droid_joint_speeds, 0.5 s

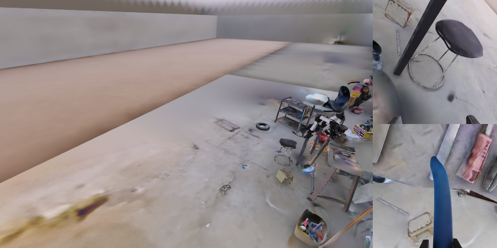R joints -23 100 100 -72 -4 -71, 360 -455 898, 32 -5 -95, 69 -67 27, 19. L joints -13 129 25 -2 68 75, 107 124 631, -31 -88 -35, -86 10 50, 54. Camera 933 -3725 2513, -70 52 -49, 59 80 0

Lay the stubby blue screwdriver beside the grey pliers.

[-0.36, 0.84, 0.81, 0.14, -0.53, 0.25, 1.00, 0.00, 0.00, 0.00, 0.00, 0.00, 0.00, 0.42]
